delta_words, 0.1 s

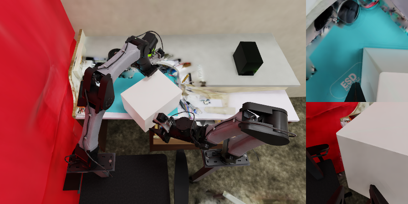R 10 780 329, -85 36 39, 42 -1 91, 38. L -13 740 595, 19 97 18, 68 0 -73, 0. Camera 861, 1 86 50, 100 -1 0

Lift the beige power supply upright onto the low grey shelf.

R left 1 up 22 away 5 tipaway 2 cw 6 tipleft 4 close 1 L right 42 down 11 near 40 tipnear 7 cw 11 tipright 2
